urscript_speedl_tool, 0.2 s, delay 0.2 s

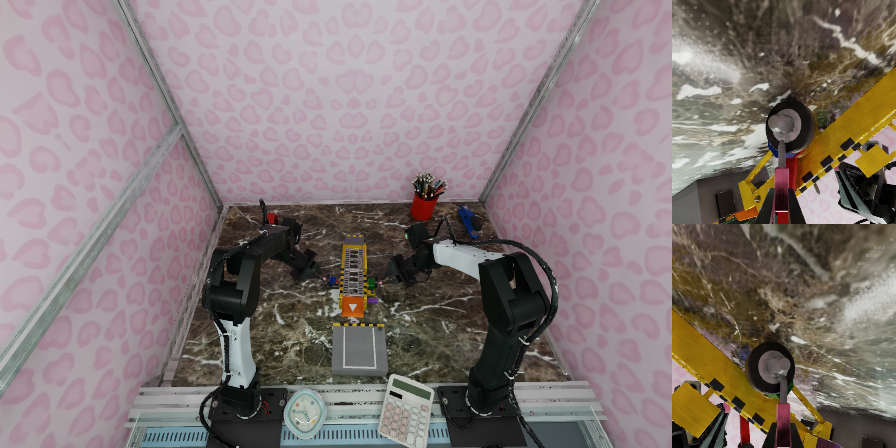R 143 812 451, -66 75 -2, 44 37 -82, 8. L -61 806 466, 66 74 -11, 55 -38 74, 8. Camera 876, -1 76 65, 100 2 0

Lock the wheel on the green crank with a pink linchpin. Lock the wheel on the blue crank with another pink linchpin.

speedl(in_tool([-0.001, -0.001, 0.003, 0.00, 0.00, 0.00]), a=5) # right
rq_move(255) # right
speedl(in_tool([0.000, 0.000, 0.000, 0.00, 0.00, 0.00]), a=5) # left
rq_move(255) # left
